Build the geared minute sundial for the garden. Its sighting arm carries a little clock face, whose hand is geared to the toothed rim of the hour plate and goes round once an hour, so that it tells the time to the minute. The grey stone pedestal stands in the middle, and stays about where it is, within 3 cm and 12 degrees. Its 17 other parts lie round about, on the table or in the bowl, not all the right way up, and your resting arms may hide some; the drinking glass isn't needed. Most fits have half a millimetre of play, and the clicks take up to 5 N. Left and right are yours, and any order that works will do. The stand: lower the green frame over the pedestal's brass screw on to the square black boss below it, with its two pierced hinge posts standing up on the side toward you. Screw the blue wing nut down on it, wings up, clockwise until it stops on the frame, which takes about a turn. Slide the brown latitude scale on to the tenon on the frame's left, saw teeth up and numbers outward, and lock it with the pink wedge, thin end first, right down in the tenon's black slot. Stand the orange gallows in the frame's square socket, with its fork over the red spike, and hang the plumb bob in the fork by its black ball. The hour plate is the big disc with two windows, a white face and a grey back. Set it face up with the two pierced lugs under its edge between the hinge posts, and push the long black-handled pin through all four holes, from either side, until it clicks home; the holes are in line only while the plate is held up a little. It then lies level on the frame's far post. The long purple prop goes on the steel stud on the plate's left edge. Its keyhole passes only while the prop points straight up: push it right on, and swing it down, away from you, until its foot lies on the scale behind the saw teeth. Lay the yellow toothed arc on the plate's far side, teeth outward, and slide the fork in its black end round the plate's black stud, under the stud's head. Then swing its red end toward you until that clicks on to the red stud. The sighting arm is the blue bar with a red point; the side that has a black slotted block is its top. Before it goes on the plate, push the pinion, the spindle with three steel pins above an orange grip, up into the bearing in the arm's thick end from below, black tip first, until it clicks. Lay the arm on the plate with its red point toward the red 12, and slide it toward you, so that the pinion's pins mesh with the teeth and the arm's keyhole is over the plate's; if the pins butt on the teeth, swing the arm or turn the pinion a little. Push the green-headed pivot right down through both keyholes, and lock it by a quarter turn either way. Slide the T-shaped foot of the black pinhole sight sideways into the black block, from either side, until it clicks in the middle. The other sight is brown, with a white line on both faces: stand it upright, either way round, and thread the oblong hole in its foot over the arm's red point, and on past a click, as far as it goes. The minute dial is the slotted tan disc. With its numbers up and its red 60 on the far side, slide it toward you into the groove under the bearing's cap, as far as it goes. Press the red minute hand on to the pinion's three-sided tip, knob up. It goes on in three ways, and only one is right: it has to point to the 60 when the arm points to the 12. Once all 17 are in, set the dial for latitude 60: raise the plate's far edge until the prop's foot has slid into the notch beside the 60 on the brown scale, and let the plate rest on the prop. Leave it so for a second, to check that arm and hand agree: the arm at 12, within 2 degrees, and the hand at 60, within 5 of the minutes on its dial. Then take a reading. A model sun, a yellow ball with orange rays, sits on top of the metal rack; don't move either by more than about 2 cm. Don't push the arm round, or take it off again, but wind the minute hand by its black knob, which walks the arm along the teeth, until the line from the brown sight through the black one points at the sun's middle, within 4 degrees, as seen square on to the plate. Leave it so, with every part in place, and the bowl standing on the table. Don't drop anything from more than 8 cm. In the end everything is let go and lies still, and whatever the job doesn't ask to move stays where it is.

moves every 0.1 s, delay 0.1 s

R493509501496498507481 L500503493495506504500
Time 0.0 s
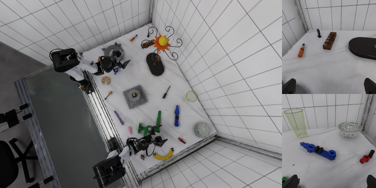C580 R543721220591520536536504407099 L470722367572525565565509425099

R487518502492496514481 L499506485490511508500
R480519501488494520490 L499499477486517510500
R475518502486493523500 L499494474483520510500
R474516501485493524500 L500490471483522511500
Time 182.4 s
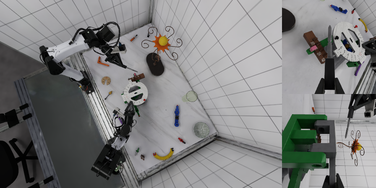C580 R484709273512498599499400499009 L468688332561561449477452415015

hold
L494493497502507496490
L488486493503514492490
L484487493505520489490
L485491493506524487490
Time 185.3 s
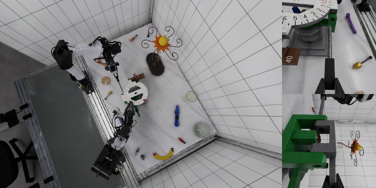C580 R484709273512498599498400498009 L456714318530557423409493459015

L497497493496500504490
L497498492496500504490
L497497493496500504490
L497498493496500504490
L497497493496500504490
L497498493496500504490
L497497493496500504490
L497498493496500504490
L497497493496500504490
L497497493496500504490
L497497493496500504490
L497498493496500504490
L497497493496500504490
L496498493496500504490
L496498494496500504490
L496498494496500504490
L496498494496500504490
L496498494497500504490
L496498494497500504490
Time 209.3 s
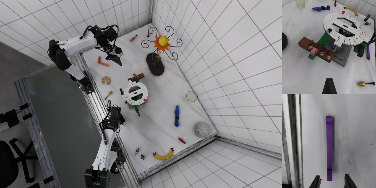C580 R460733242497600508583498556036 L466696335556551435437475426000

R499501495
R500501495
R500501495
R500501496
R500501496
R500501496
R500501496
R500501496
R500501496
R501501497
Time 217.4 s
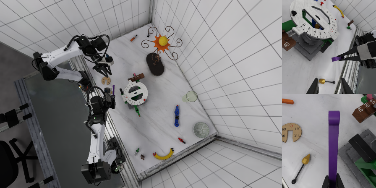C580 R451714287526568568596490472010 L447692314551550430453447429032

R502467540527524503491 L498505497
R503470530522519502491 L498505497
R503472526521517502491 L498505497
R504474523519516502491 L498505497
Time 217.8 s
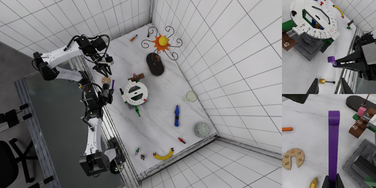C580 R450710296538557573590497456010 L447692314551550430453447429032

R501476524518515502491 L498505497
R501480519516512501491 L498505498
R500484515513510501491 L499503499
R501486512512508501491
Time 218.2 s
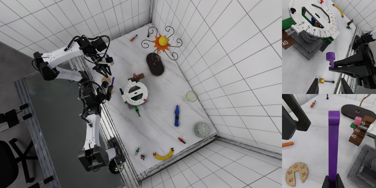C580 R450708301544551574585502447010 L447694314550550429454446429032

R499488513511507501491
R499489513510507501491
R498489513510507501491
R498489513510507501491
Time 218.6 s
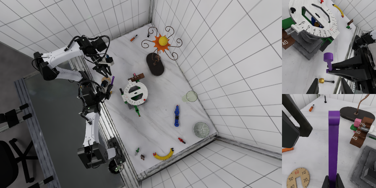C580 R449708304547548574583504444010 L447694314550550429454446429032

R499489510509506501491
R500489507508505501491
R501488505507504501491
R501488504507503500491
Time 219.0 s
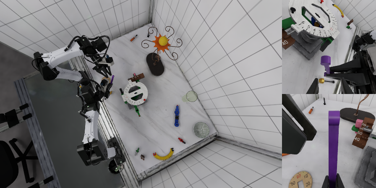C580 R448708305549547574581506442010 L447694314550550429454446429032

R501488504507503500491
R501489504506503500491
R501489504506503500491
R501490504506503500491
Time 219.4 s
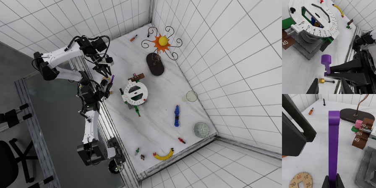C580 R448708305549546574581506442010 L447694314550550429454447429032

R501490504506503500491
R501490504506502500491
R500490504506502500491
R500490504506502500491
R500491503505502500491
R500491503505502500491
R501491503505502500491
R500491503505502500491
R500491503505502500491
R500491503505502500491
R500491503505502500491
R500491503505502500491
R501491503505502500491
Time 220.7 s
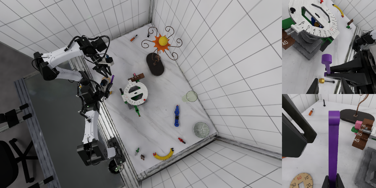C580 R448707306550545574581507442010 L447694314550550429454447429032

R501493503504502500491
R501495502503502500491
R500497501
R500498501
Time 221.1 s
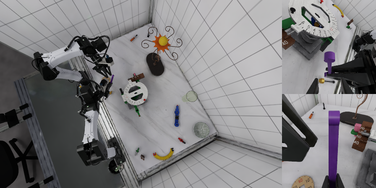C580 R449706306551543575580508441010 L447694314550550429454447429032

hold
hold
hold
L506502497501499498500
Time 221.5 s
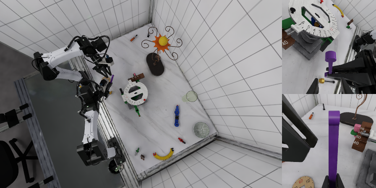C580 R448705306551543575580508440010 L447694314550550429454447429032

L512504495501499496500
L513507492502499497500
L514507493
L511505496501498500500
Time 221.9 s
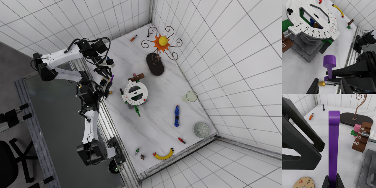C580 R448705306551542575580509440010 L449696311551549429451449429032

L510504497
L509504497
L507505496
L506504497501498501500
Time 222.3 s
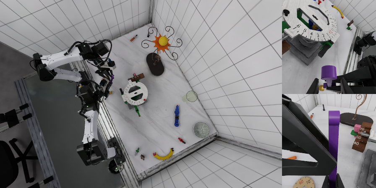C580 R448705306551542575580509440010 L450697308551549429452448430032

L504504498501499501500
L503505497501499502500
L502505498
L502503500
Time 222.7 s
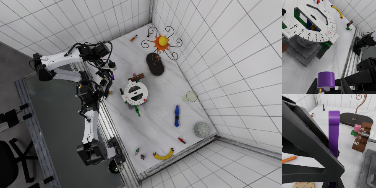C580 R448705306551542575580509440010 L451698307550548428452446431032

L503502502
L502502502
L502502502
L502502502
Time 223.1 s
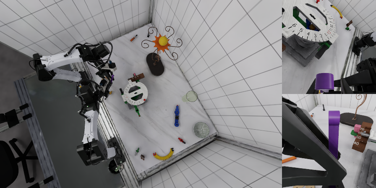C580 R448705306551542575580509440010 L451697307550548428452446431032

L502503502
L502503502
L502503502
L502503502
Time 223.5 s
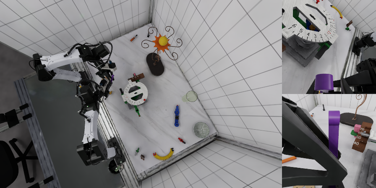C580 R448705306551542575580509440010 L451697306550548428452446431032

L502503502
L501503502
L501503503
L501503503
L501503503
L501503503
L501503503
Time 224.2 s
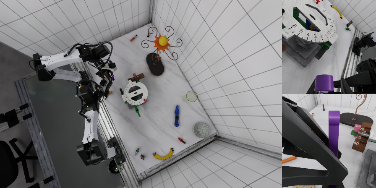C580 R448705306551542575580509440010 L451697307550548428452446430032

L501503502
L501502502
hold
L501500501500500500468
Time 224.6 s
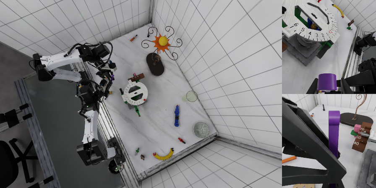C580 R448705306551542575580509440010 L451698307550550429453447429022

L501500500500500500468
L501500500500500500488
L501500500499501500495
L501500499499501500495
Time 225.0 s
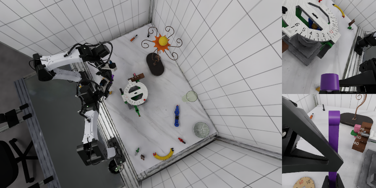C580 R448705306551542575580509440010 L451698307551550430453448429006

L501500499499501500495
L501499499
L501500500
L501500499
L501500499
R500500500500499500514 L501500500
R500500500500499500514 L501499499
R500500500500499500512 L501499499
L500499499
hold
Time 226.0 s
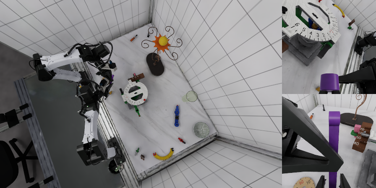C580 R448705306551542575580509440023 L451698307551550430453448429006

hold
R496500485497500499500 L508504510503502496495
R493499470494501498500 L515509521507505491495
R493490459493497501500 L522515526507509488495
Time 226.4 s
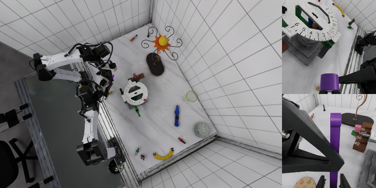C580 R447706305551543575580508441023 L452700309550551430451449429006

R495478454494494504500 L526515528507513485495
R502479466497496504500 L519507517505511486495
R512484470497495505500 L516502513504511486495
R521495470494494505500 L514498511504511486495
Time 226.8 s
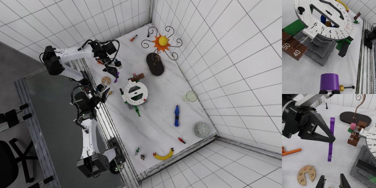C580 R445696295544545578583512446023 L459707316547551428440458431006

R528498467492493505500 L518499514503511487495
R529491466494491506500 L518499513503512488495
R525489465495489507500 L516496511503512489495
R521495466494488507500 L514493509502511489495
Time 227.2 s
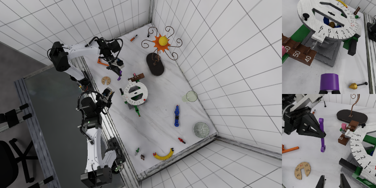C580 R457692286538549578585516449023 L465709321544551426429469437006

R519499466494487507500 L512490505502512489495
R518502466494486508500 L510488501501513490495
R516504467494487507500 L510486499501512491495
R516501467495486508500 L510482497501512491495
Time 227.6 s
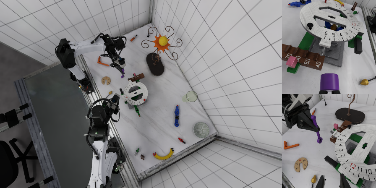C580 R467688276528553580586523455023 L470706324541551424419482444006

R515501468496486508500 L510479495501513491495
R514503470496486508500 L509480495501512491495
R512500471497486508500 L508480492501511492495
R511496472498485508500 L505480488501510494495
